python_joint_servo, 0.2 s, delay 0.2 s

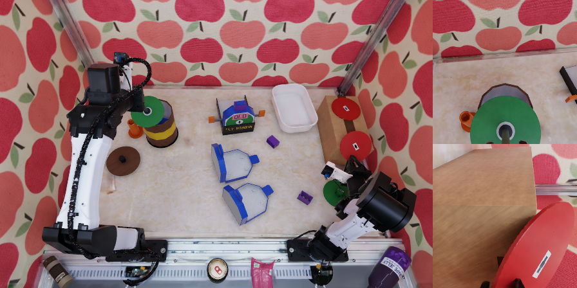R joints -44 95 8 77 -33 -92, 300 -464 110, 97 -18 -16, 15 -8 99, 18. L joints -4 78 98 -53 0 0, 380 280 389, 83 -6 -55, -8 -100 -1, 20. Camera -141 50 963, 51 -1 -86, 0 -100 1
right.servo_j([-0.763, 1.660, 0.136, 1.339, -0.577, -1.612])
right.gripper.move(0.018)
left.servo_j([-0.064, 1.361, 1.705, -0.926, -0.002, 0.003])
left.gripper.move(0.020)

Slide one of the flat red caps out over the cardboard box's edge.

right.servo_j([-0.762, 1.645, 0.135, 1.429, -0.575, -1.609])
right.gripper.move(0.019)
left.gripper.move(0.000)
